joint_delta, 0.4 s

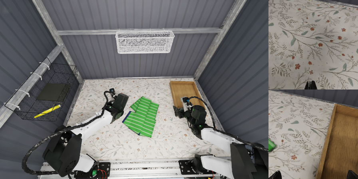R joints 2 74 20 29 -9 -11, 358 -271 105, 90 18 -40, 24 -97 10, 81. L joints -32 88 55 -16 -42 -34, 382 200 143, 77 30 -56, 34 -94 -4, 2. Camera -54 60 794, 64 -1 -77, -2 -100 -1

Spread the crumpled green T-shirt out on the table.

R547468560371452396499 L633446391633657642509
